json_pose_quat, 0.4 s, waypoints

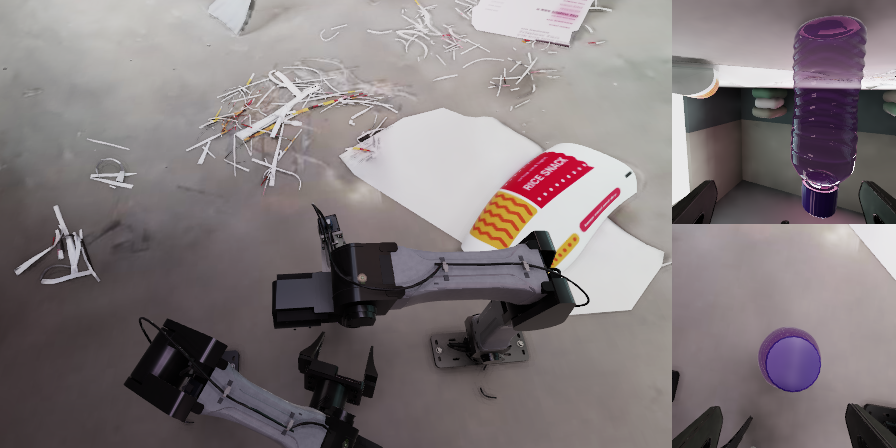R 80 -17 253, 49 7 -87, 18 -98 2, 83. L -1 -22 135, 88 -34 -33, 35 94 -2, 92. Camera -165 -10 898, 49 -1 -87, -7 -100 -2
{"right": {"position": [0.080, -0.017, 0.253], "rotation": [0.014, -0.962, -0.090, -0.258], "gripper": 0.083}, "left": {"position": [-0.001, -0.022, 0.135], "rotation": [0.570, 0.140, 0.802, -0.110], "gripper": 0.092}}

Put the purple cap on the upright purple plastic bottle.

{"right": {"position": [0.089, -0.024, 0.275], "rotation": [0.031, -0.950, -0.089, -0.298]}, "left": {"position": [-0.003, -0.022, 0.127], "rotation": [0.567, 0.149, 0.804, -0.097]}}
